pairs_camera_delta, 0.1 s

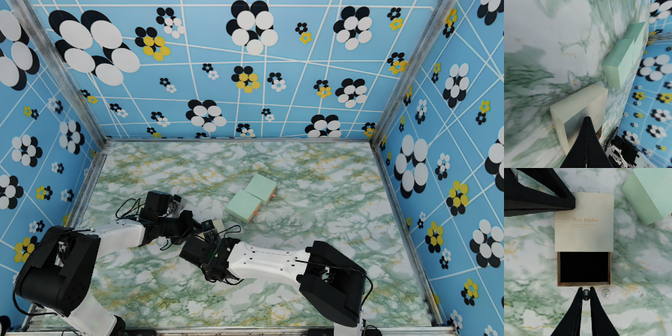R -93 275 850, -11 24 96, 94 -29 18, 11. L -163 197 927, 69 18 70, 63 -62 -47, 0. Camera 905, 1 -61 -80

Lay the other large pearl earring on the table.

R: position x=+13 y=+18 z=-17 rotation rx=+3.9 ry=-2.4 rz=+1.8 grip=-3 | L: position x=-4 y=+8 z=+4 rotation rx=-2.0 ry=-1.5 rz=-0.1
